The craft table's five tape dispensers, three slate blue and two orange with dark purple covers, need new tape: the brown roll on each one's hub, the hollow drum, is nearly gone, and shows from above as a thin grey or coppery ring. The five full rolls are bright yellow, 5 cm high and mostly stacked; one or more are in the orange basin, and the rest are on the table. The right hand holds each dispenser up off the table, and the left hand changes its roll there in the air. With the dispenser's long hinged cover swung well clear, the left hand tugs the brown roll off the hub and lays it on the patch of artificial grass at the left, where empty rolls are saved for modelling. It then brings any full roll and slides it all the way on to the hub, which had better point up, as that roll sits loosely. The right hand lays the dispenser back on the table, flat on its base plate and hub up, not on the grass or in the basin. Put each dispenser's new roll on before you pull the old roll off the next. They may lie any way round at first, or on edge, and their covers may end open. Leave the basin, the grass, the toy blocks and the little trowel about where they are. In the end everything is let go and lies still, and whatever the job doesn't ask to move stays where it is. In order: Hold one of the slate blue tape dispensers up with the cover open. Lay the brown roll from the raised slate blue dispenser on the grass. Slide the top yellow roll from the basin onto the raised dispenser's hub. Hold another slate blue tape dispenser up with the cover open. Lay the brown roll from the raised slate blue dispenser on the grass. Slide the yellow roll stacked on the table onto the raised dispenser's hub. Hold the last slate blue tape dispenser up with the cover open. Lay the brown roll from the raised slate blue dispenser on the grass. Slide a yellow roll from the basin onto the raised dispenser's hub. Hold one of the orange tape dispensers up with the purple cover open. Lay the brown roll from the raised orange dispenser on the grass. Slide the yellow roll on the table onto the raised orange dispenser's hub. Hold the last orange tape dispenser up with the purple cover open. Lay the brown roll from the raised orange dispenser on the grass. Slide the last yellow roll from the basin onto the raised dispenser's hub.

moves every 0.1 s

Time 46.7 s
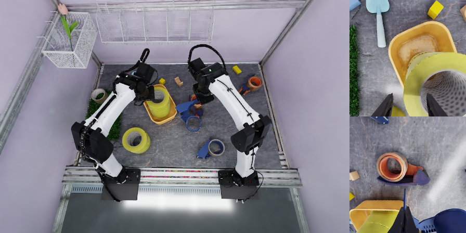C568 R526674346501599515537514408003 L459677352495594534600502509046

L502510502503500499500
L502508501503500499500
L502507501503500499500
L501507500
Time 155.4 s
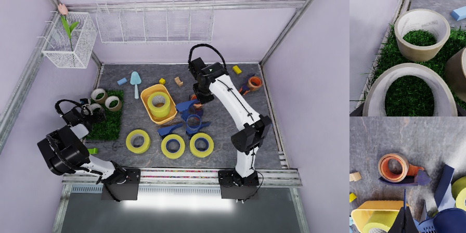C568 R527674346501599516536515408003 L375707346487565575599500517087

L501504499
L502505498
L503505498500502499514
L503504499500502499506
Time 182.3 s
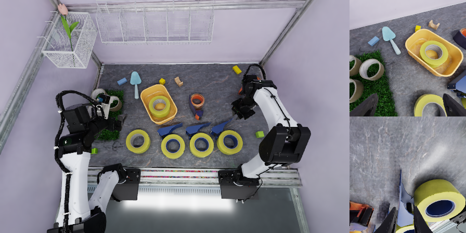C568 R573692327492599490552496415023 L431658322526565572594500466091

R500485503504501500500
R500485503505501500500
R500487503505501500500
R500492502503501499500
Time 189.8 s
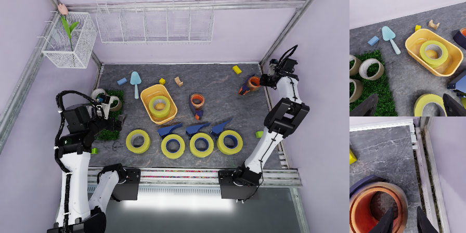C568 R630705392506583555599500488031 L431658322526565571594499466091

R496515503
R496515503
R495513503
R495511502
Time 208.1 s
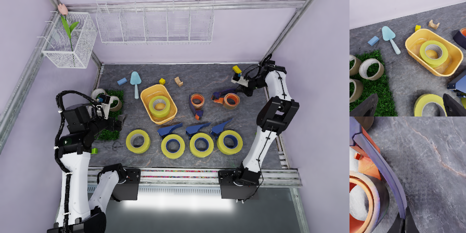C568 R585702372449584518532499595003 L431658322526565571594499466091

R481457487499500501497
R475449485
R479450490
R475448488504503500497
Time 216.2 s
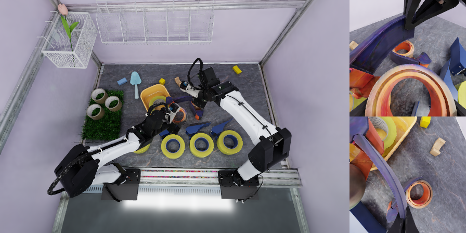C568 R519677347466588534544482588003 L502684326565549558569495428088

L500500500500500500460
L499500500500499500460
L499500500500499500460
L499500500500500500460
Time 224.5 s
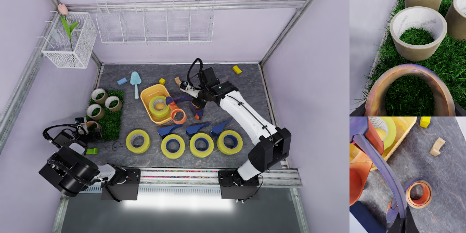C568 R519677347466588534543482588003 L375708318488567574599502514088

L503502499500501499506
L503502499
L502501500
hold
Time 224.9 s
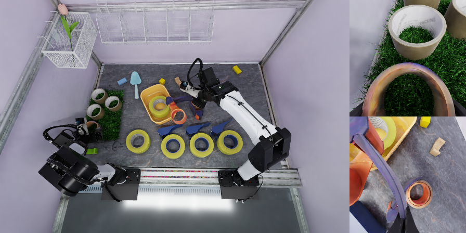C568 R519677347466588534543482588003 L375708318489567574599502513091

L503482489
L505464478
L505445472
L507437473
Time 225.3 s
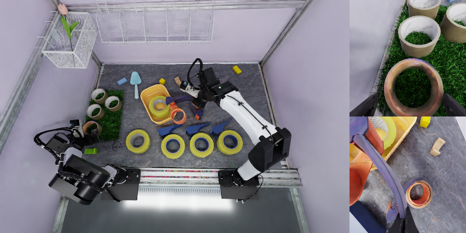C568 R519677347466588534543482588003 L374697312485565575599505516091

L510458483499503497500
L514484489498503494500
L516502495497503492500
L510502496498501494500
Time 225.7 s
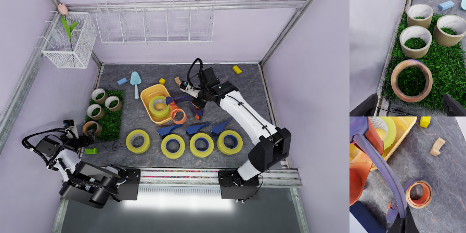C568 R519677347466588534543482588003 L376690309488565575599503513091

L505499498499501497500
L502497499
L500496500
L498495501
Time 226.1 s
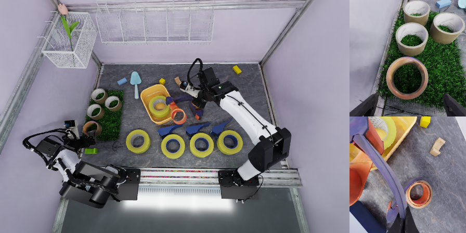C568 R519677347466588534543482588003 L378690308491567574599500513091

L497495501
L498497501
hold
hold
hold
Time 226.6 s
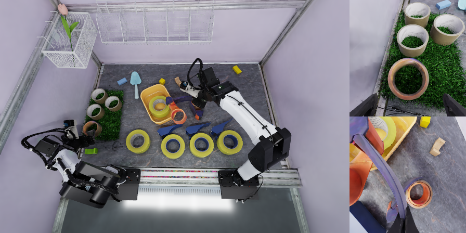C568 R519677347466588534543482588003 L377690308490566574599501513091

L514501498496499500460
L529502496493499499460
L540504492489499498472
L548512488486498495494
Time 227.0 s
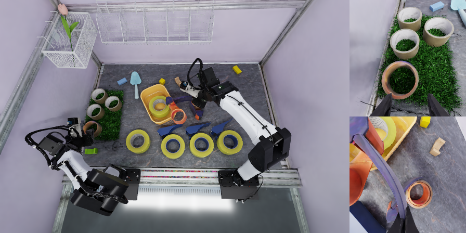C568 R519677347466588534543482588003 L384686309490567573599505509048

L549520484483495493500
L548523482482494492500
L546522480482493493500
L543522479481491493500
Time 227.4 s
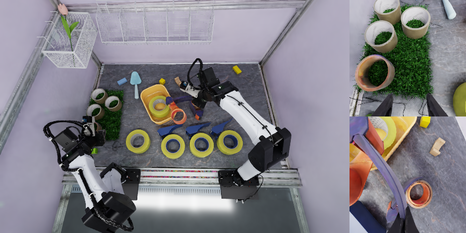C568 R519677347466588534543482588003 L401686307494575566600503506046

L541522478481491494500
L539522478481489495500
L535521478481488497500
L530518479482487498500
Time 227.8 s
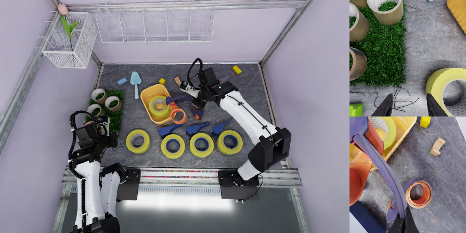C568 R519677347466588534543482588003 L418690304500584554600498502046

L515513482487486500500
L507508486489486502500
L505504491492487503500
L508502494493490503500
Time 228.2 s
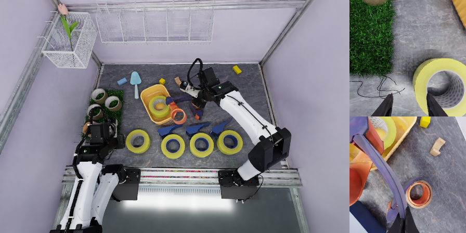C568 R519677347466588534543482588003 L426692300500590544600497506046

L506502495495491503500
L502502495496491503500
L500502496497492504500
L499501497497493504500
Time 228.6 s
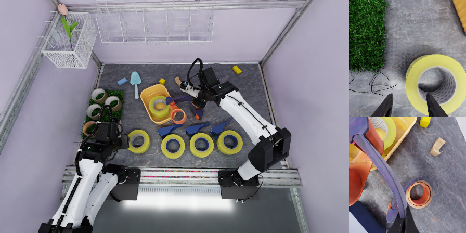C568 R519677347466588534543482588003 L430693298500592540600496509046

L499501498497494504500
L499500498498494504500
L500500498498495504500
L497500499499495505500
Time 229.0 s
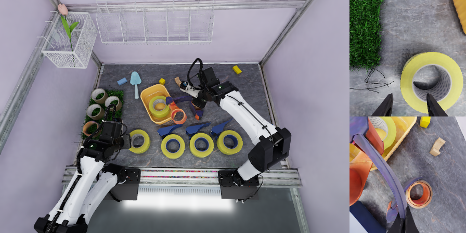C568 R519677347466588534543482588003 L432693298500593537599496510046

L494500500500495505500
L492500500500495505500
L492500500500496505500
L492500500500497505500
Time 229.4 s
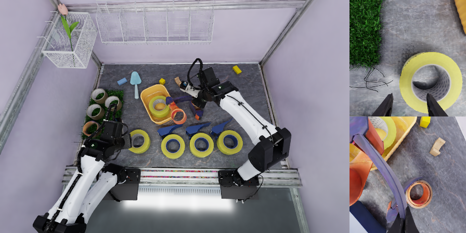C568 R519677347466588534543482588003 L432693298499593537599496512046

L492500500500498505500
L493500500501498504500
L495500500501499503500
L497500500
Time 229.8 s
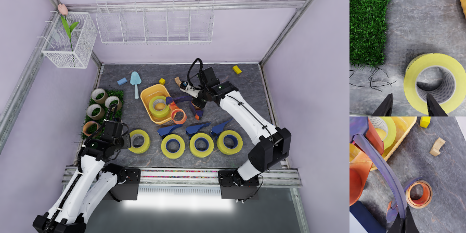C568 R519677347466588534543482588003 L430693298495593537599500514046

hold
hold
hold
hold
L501513499
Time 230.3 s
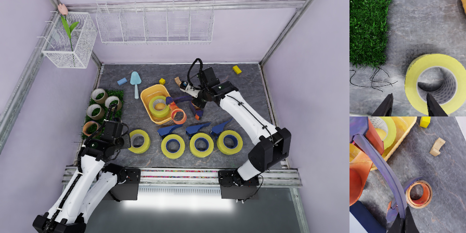C568 R519677347466588534543482588003 L430693298494593537599501514046

L501523499
L502530499
L502522501
L502516504
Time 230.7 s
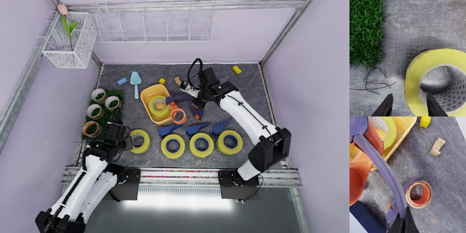C568 R519677347466588534543482588003 L430700297494593535599501513046

L502514506
L501517503
L501516502
L501513503
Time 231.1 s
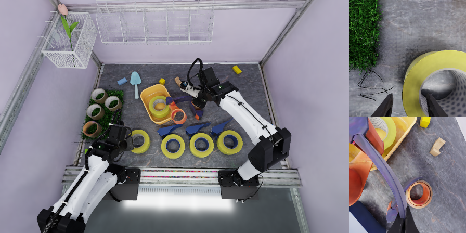C568 R519677347466588534543482588003 L430704297494593536599501513046

L501512503
L501512502
L501513501
L501511501
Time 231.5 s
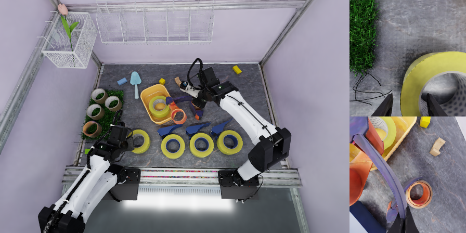C568 R519677347466588534543482588003 L431706298495593537599500513046

L500508501
L500506501
L500505500
L500505499
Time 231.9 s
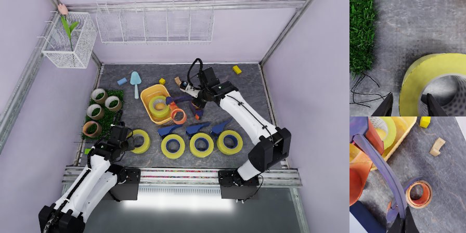C568 R519677347466588534543482588003 L431707298495592538599500513046

L500506498
L500505499
L500503499
hold
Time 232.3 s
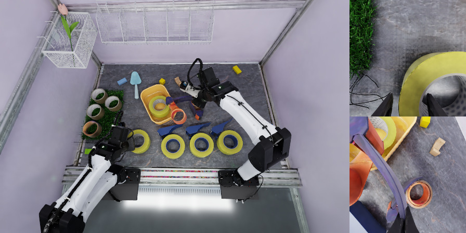C568 R519677347466588534543482588003 L431708298495593537599500514046

hold
hold
L500500500499500500460
L500500500499500500460
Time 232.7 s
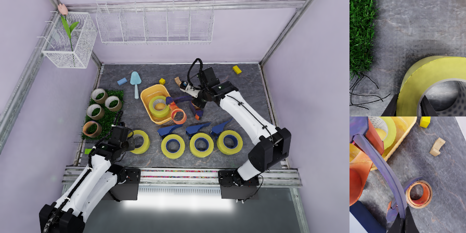C568 R519677347466588534543482588003 L431708298494592538599500514029

L499500499499500500471
L500500499499500500472
L500500499499500500472
L501500499499500500472
L501478499
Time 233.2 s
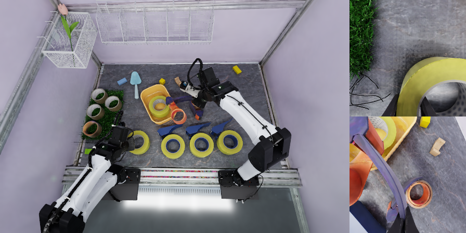C568 R519677347466588534543482588003 L431708298494593537599501514028

L502455499
L513437501501499498490
L525427507505499496490
L536431506507497494490
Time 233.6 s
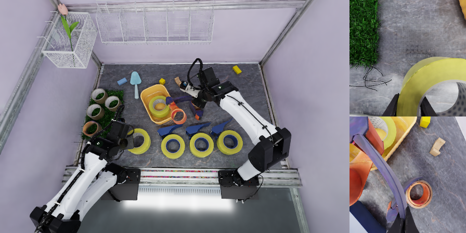C568 R519677347466588534543482588003 L436692297496593535600501510028

L538439502505494494490
L541445500505491494490
L543446502506488493490
L541452504507487492490
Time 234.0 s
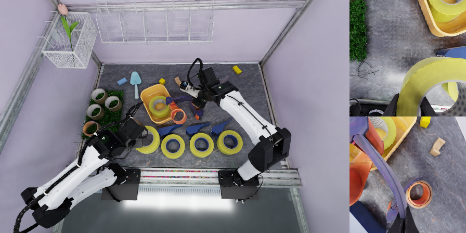C568 R519677347466588534543482588003 L451677296499594535600498508028

L539458506508487491490
L535465507508487492490
L537470507508488492490
L540473508509489491490
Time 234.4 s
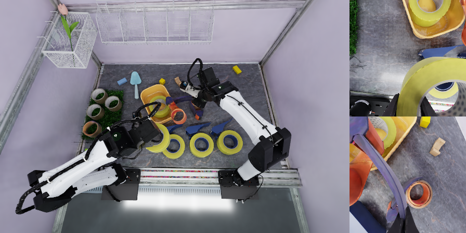C568 R519677347466588534543482588003 L464670295500593536599494514028

L540475509509490490490
L529478509509491491490
L525482510509492492490
L523485510509493492490
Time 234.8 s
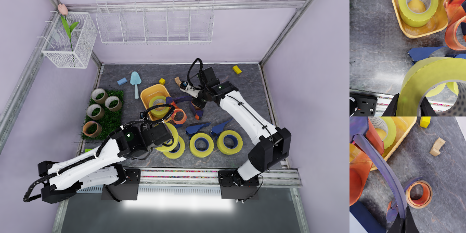C568 R519677347466588534543482588003 L472668295501592538598492518028

L525487510509494492490
L524487511509495491490
L523485512509495491490
L521483512509496491490
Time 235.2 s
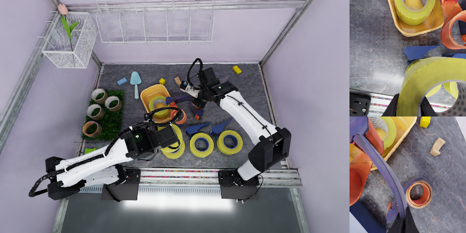C568 R519677347466588534543482588003 L477670294500592539597491521028

L520483512509496491490
L519483512509497491490
L519483511509497491490
L519483511509497492490
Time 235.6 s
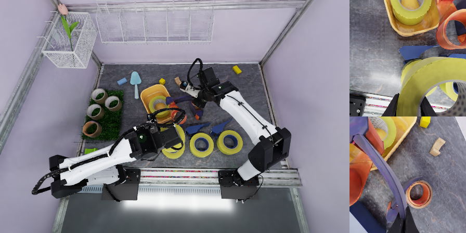C568 R519677347466588534543482588003 L480671294501592540597490521028

L516482511508497492490
L513482512508497492490
L510481512508497492490
L509482511508497493490
